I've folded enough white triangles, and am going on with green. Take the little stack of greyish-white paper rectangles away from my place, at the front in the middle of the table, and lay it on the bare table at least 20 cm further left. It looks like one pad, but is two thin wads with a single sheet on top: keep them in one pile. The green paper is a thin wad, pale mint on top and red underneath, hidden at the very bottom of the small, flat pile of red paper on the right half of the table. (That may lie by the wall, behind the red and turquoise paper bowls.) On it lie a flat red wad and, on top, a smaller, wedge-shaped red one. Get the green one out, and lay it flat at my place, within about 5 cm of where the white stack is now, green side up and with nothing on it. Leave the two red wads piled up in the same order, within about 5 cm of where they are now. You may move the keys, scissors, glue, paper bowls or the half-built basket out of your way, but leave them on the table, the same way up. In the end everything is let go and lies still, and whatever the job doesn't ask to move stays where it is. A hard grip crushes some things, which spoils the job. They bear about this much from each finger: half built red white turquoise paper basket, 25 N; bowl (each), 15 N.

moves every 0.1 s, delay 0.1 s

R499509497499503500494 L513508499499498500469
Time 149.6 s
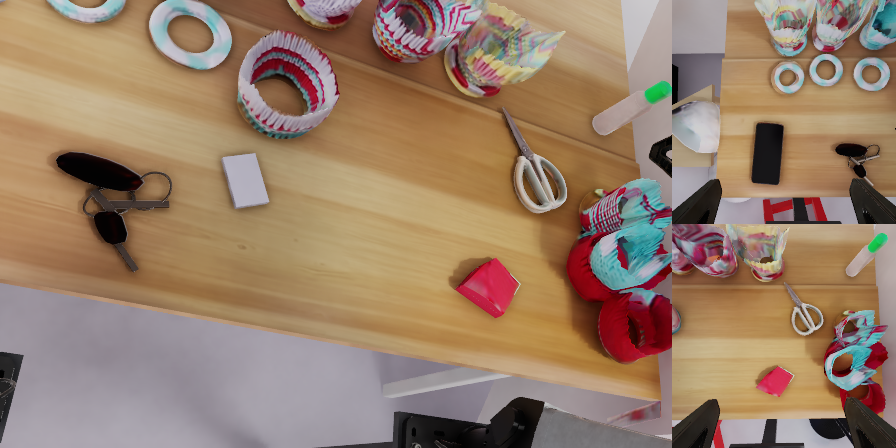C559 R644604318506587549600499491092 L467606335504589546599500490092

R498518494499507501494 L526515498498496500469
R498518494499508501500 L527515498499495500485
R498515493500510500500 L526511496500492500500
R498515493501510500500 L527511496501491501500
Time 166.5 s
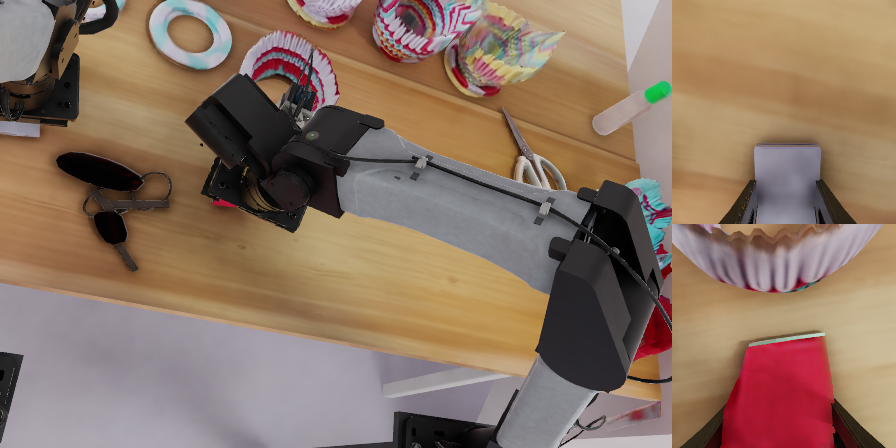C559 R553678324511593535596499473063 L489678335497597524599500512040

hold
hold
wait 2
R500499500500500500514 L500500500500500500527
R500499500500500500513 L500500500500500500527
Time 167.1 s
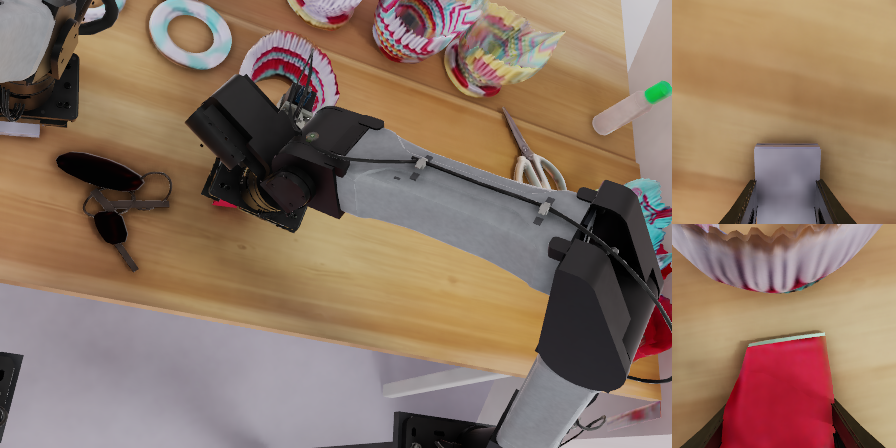C559 R553678324511593535596498473066 L489678335497597523599500512046

R500499500500500500507 L500500500500500500513
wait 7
R499497500
R499495500
R499495501
R498495501
R498495501
R498495501
R498495501
R498495501
R498495502
R497495502
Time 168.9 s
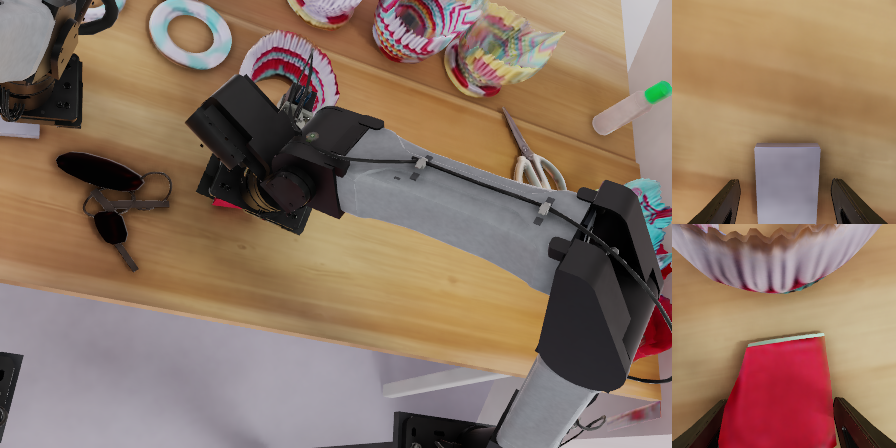C559 R554678324512593535596498473075 L489678335497597523599500512066

R497495502
R497496502
R498497501
R498497501
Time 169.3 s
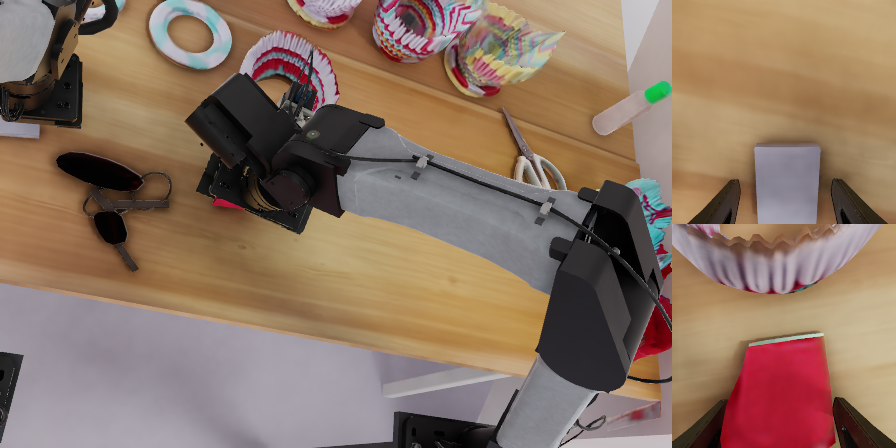C559 R553678324512593535596498473075 L489678335497597523599500512066

R498497501
R498498501
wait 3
R500499500500500501495
R500499500500500501495
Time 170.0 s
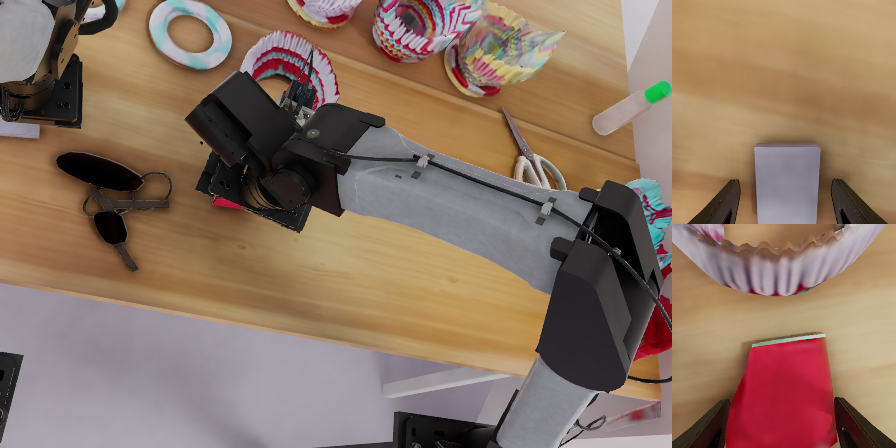C559 R553677324511593535596498473074 L489678335497597523599500512066

R501499499499500500495
R501499499499500500495
R500499500500500501495
R500499500500500501495
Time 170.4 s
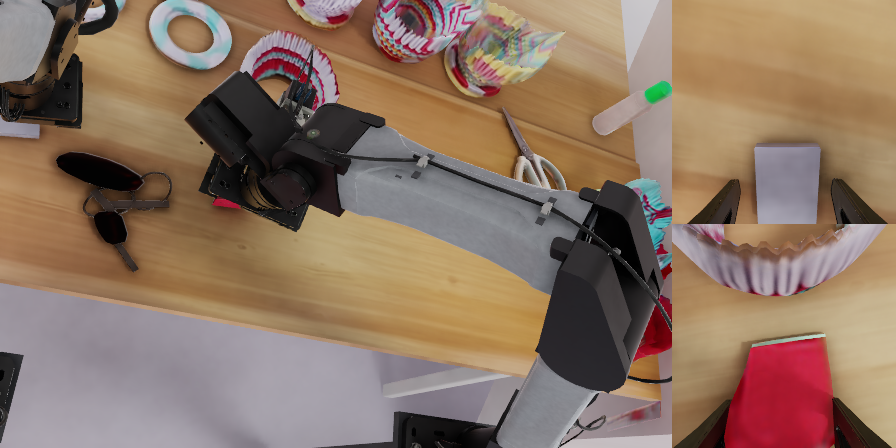C559 R553677324511593535596498473067 L489678335497597523599500512066

R500499499499500500495
R501501499499500500495
R500501500500500500495
R500501500500500500495
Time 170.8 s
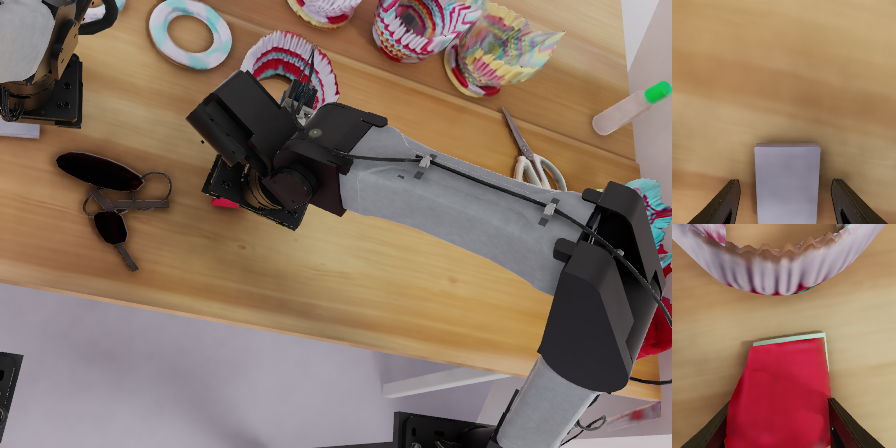C559 R553677324511593535596499473063 L489678335497597523599500512066

R501501500500500499495
R501498500500500499508 L502488505503500500500
R501494500 L503476511505500499500
R500487501 L503464510506500499500
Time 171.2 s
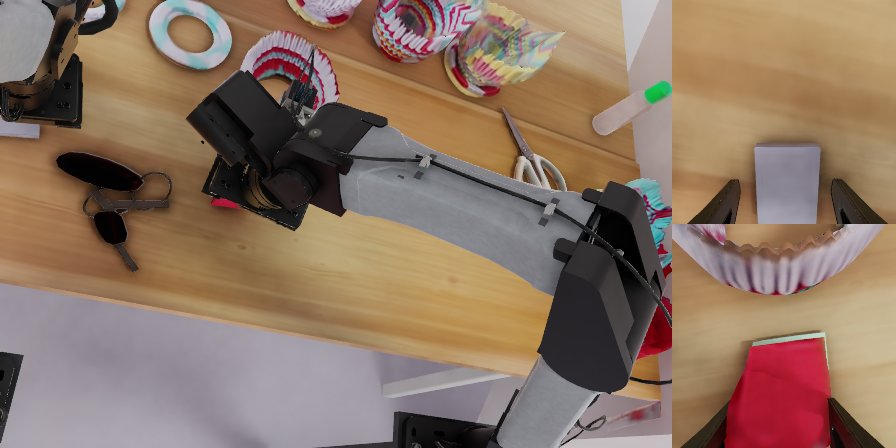C559 R553677324511593534596498474063 L489678335497597523599501512066

R498481502 L503451513507500499500
R496480504 L503452513507500499500
R496484504 L503461512506500499500
R497490503 L502471508504500499500
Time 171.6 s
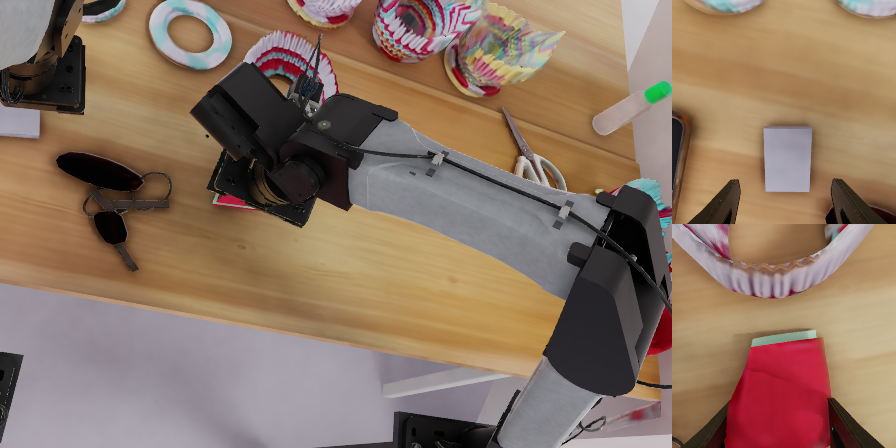C559 R553673324512593534596498474063 L489669335497597523599501512066

R498493502 L502474506503500500500
R498493502 L502474507504500500500
R498492502 L502474508505500499500
R498492502 L502474507505500499500
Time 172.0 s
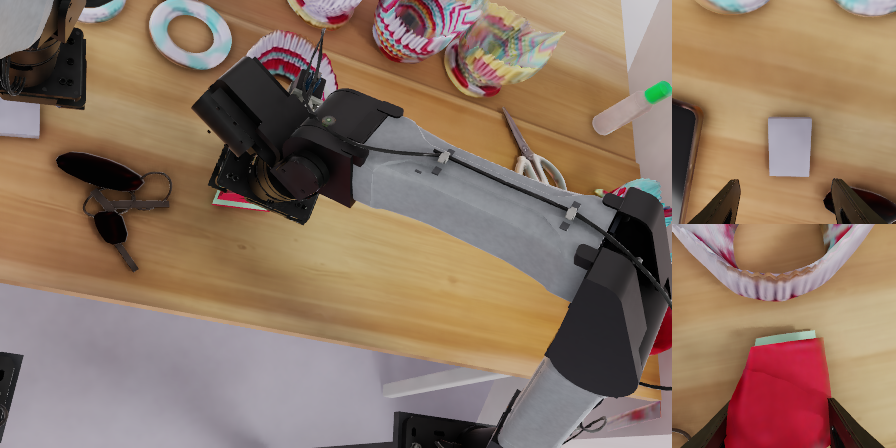C559 R553671324512593534596498474063 L489666334496598520599502512066

R498492502 L502475507505500499500
R497493503 L502478508505500499500
R498494502 L502481509505500499500
R498495502 L502482509505500499500
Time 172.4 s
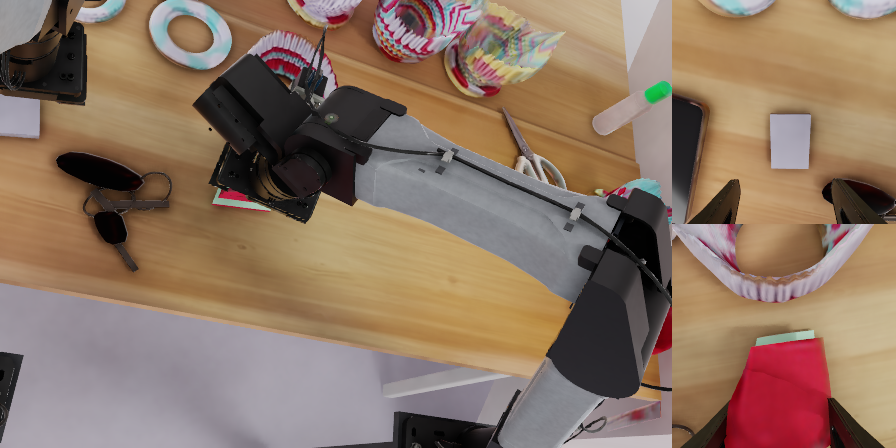C559 R553670324512593534596498474063 L489664334496598519599502512066

R498496502 L502483508505500499500
R498496502 L502483508505500499500
R499497502 L502486507505500499500
R500498501 L501491504
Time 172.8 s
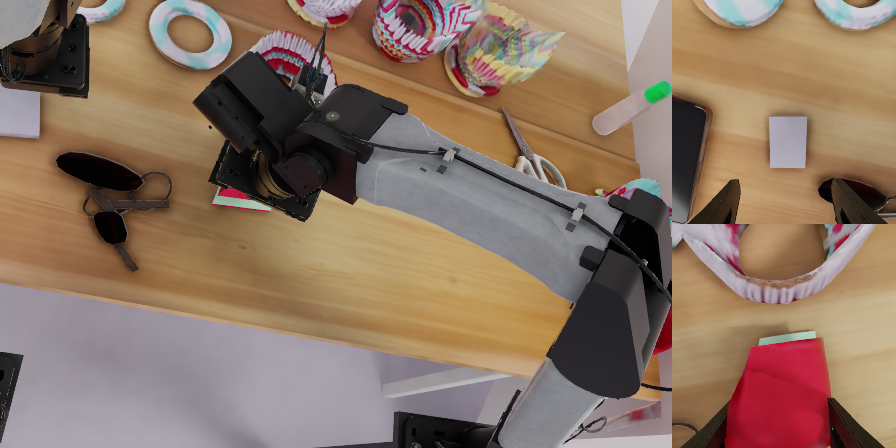C559 R553669324511593535596498474063 L489661335496598522599501512066

L500497501
hold
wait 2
R510499498
R521498496
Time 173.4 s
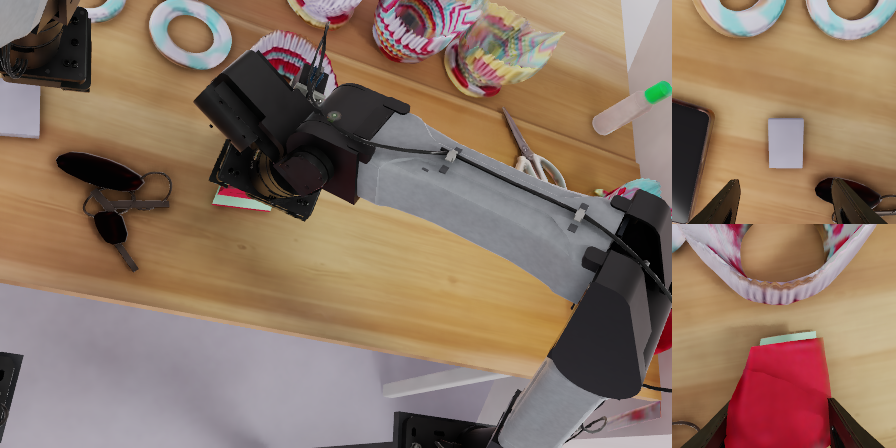C559 R553669324511593535596499474063 L489660336497597524599500512066

R536500491499503499500
R543504490499505499500
R540508491499506498500
R540509489498507498500
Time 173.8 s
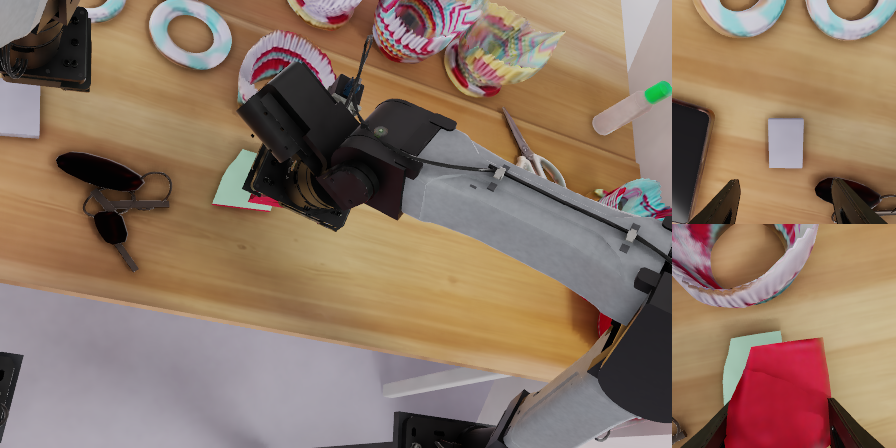C559 R562666322511593535596500471063 L489660336497597524599500512066

R542509489499508498500
R544509489499509499500
R545508489499510499500
R546509489499510499500
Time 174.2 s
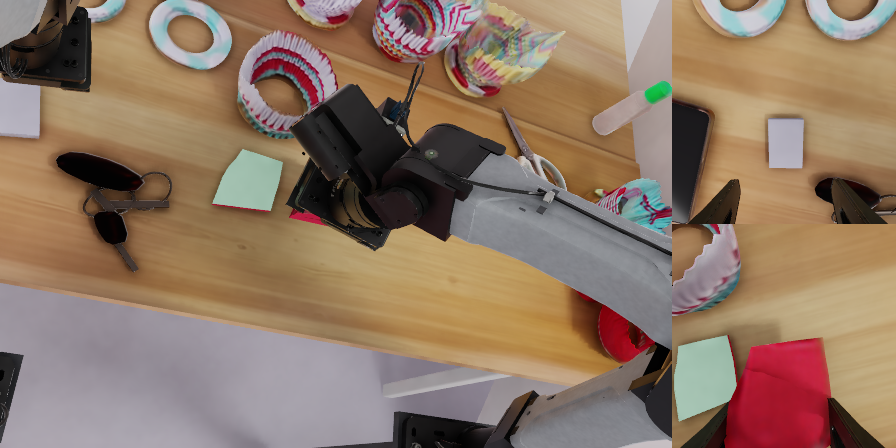C559 R575666318513593534594499465063 L489660336497597524599500512066

R545510488499510499500
R545510488499509499500
R545510487499509499500
R545510488498509498500
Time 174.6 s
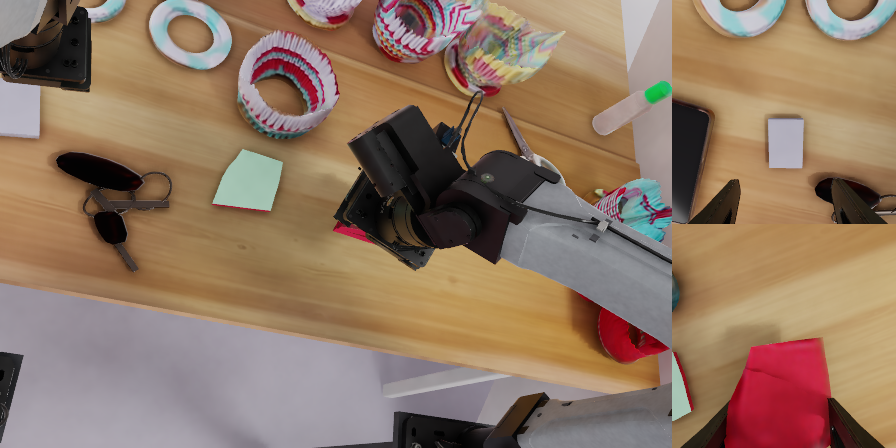C559 R589665315516593533590501455063 L489660336497597524599500512066

R544510487498508498500
R545511487497508498500
R544511486497507498500
R544511485497507498500
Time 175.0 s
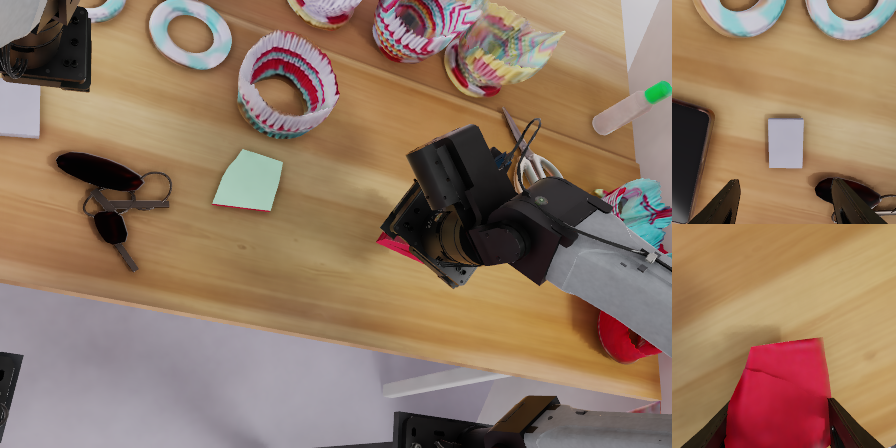C559 R603665312519593533584502446063 L489660336497597524599500512066

R543511484496506498500
R542512484496506498500
R541512483495505499500
R541513482495505499500
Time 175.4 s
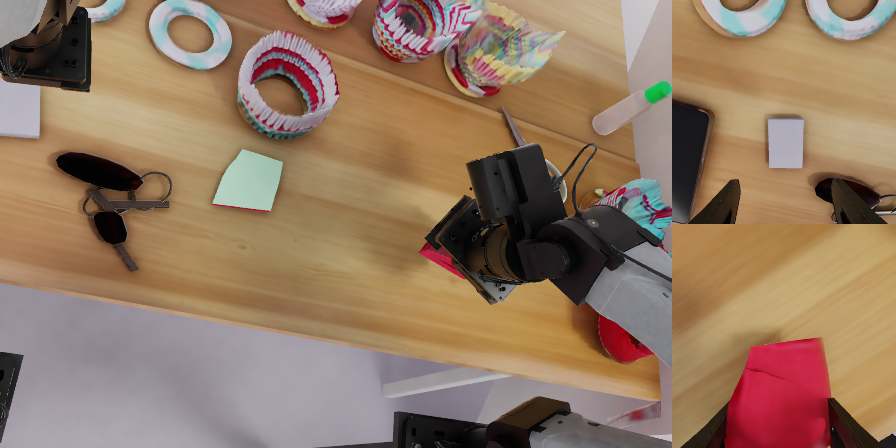C559 R618664309523592532578502437063 L489660336497597524599500512066

R537513483495504499500
R533518484494503500500
R529521485494502500500
R524522486494501500500
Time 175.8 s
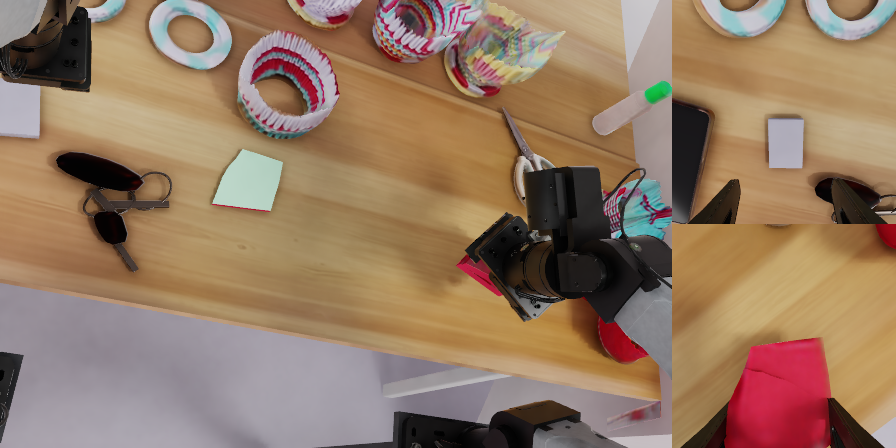C559 R631665305527592530571502430063 L489660336497597524599500512066

R515525488494499501500
R508526490495498501500
R504527490494498501500
R502525490494498501500
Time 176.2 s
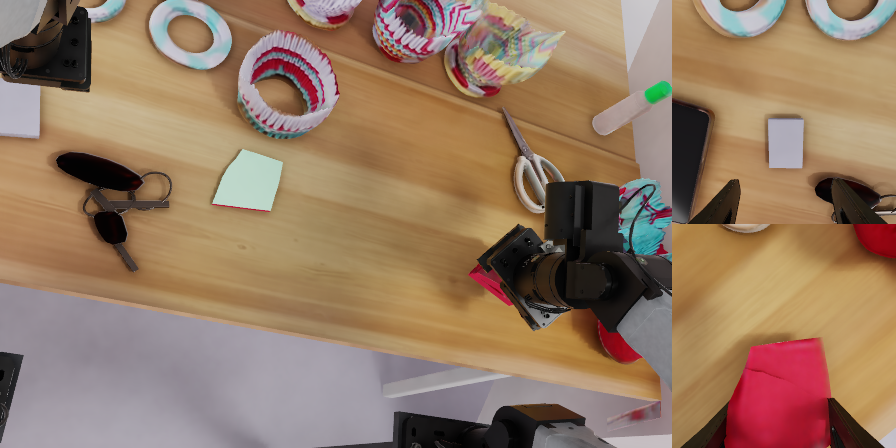C559 R637669304528591529570502429063 L489660336497597524599500512066

R501523490494499501500
R500523489494499502500
R500524490494499502500
R499524490494499502500
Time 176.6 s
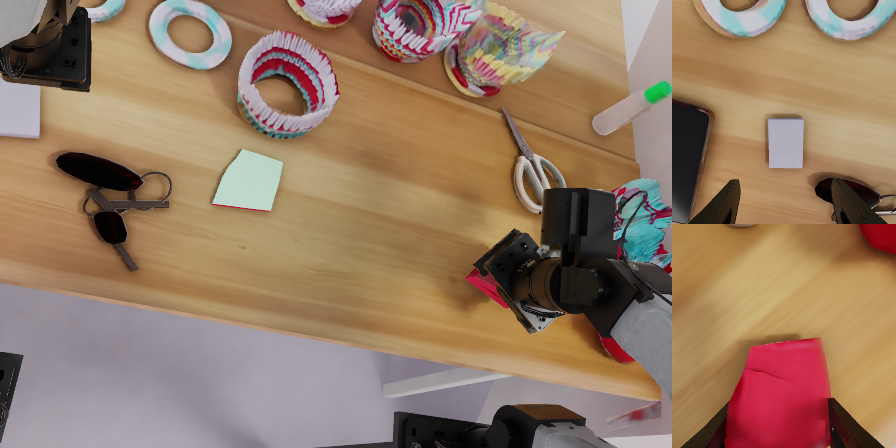C559 R638672304528591530570502429063 L489660336497597524599500512066

R498525489493499501500
R498522489493500501500
R498518489494500501500
R499516490494500502500
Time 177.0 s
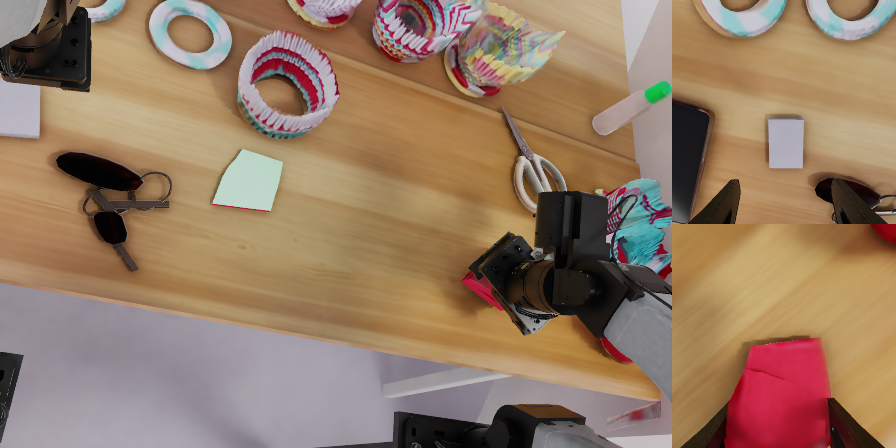C559 R638674304528592529571501429063 L489660336497597524599500512066

R499515490495500501500
R498515491495500501500
R498515491495500501500
R499511492495500501500
R499506495
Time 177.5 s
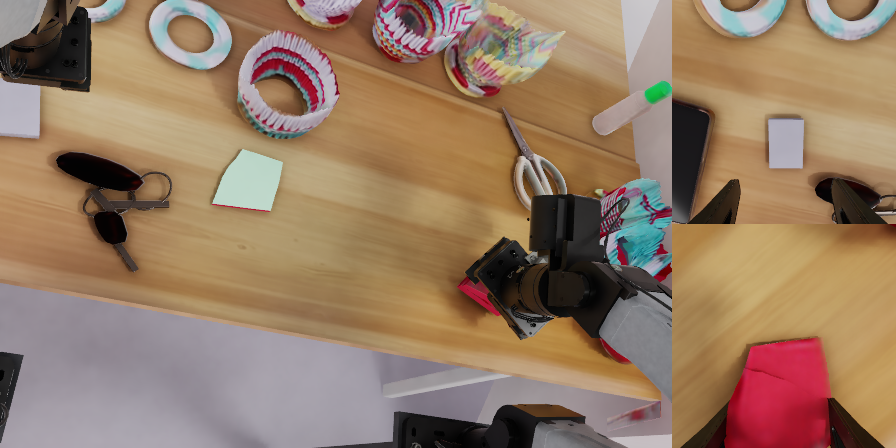C559 R638677302527593526571499429063 L489660336497597524599500512066

R499503498
R499502498
hold
hold
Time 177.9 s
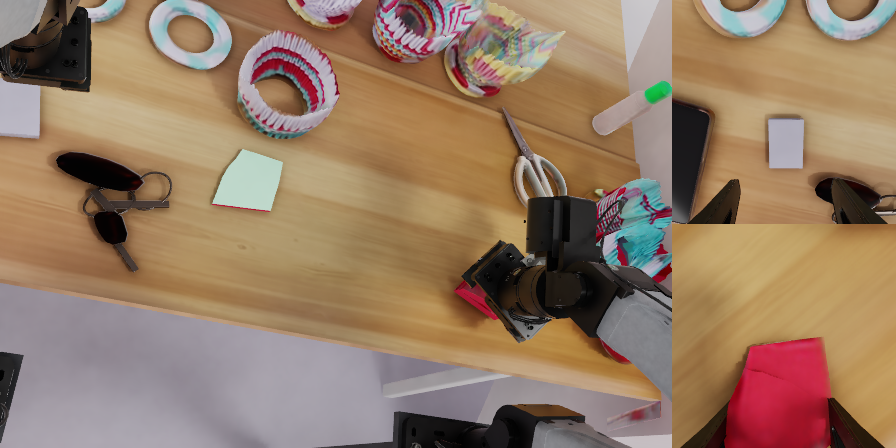C559 R638678301527593525571499429063 L489660336497597524599500512066

hold
R500500500500500500526
R500500500500500500526
R500500500500500500513
hold
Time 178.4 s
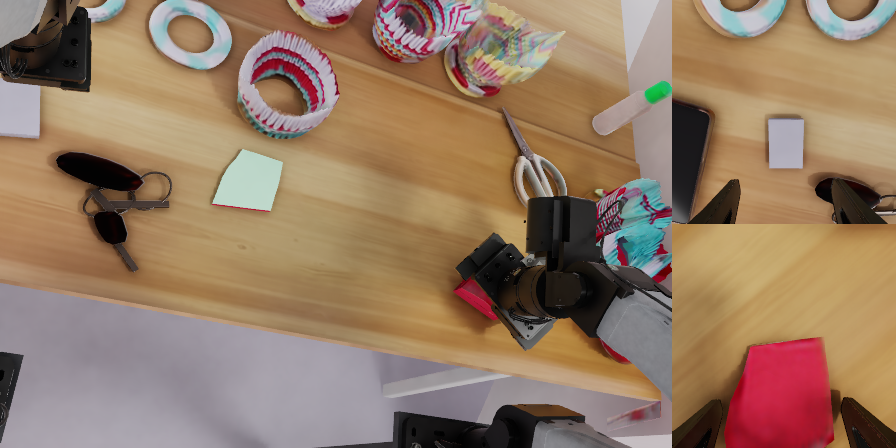C559 R638678301526593525571499429087 L489660336497597524599500512066

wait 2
R500489505503500501500
R499478511506500501500
R499466511506500501500
R500455513507500500500
R500450508504500500500
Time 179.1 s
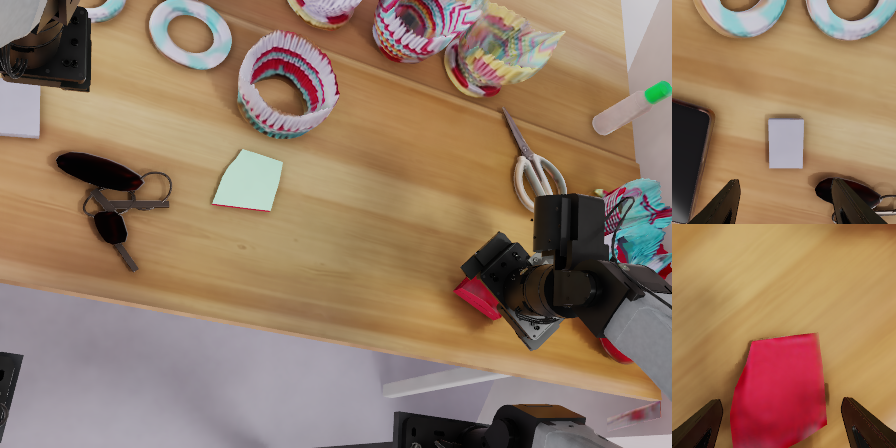C559 R637674301526593525571499429088 L489660336497597524599500512066

R500449502500500500500
R500463504
R500476509504500500500
R500487507504500500500
